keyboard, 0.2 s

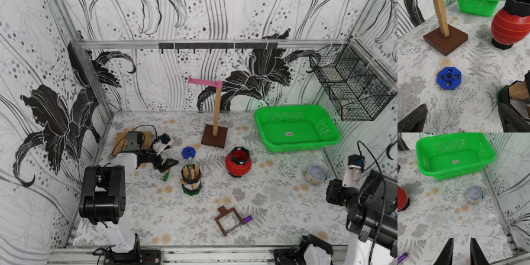R 428 637 306, 19 67 72, 97 -1 -25, 23. L -122 807 531, 76 51 39, 45 0 -89, 85. Camera 919, 0 78 63, 100 0 0

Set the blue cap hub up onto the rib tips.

L> d4 f9 w11 q1 j1 x1
